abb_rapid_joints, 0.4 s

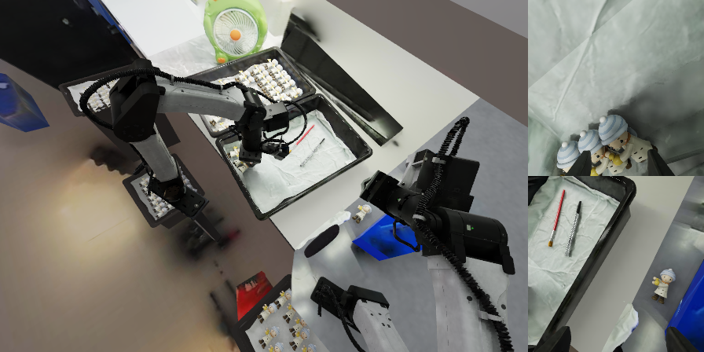R joints 19 57 62 -59 -7 20, 237 -207 226, 51 30 -81, 10 -95 -29, 70. L joints -36 94 63 -61 0 28, 222 152 69, -2 3 -100, -90 -44 1, 41. Camera -84 -90 721, 38 24 -90, 54 -84 0
T_ROB_R: MoveAbsJ [19.4,57.4,61.7,-58.8,-6.5,20.3], vmax, fine, tool0;
T_ROB_R: g_MoveTo 70.3;
T_ROB_L: MoveAbsJ [-35.8,94.2,63.4,-61.1,-0.3,28.2], vmax, fine, tool0;
T_ROB_L: g_MoveTo 40.9;

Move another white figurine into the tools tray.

T_ROB_R: g_MoveTo 70.2;
T_ROB_L: MoveAbsJ [-35.7,98.0,61.7,-56.7,-1.4,28.2], vmax, fine, tool0;
T_ROB_L: g_MoveTo 42.4;
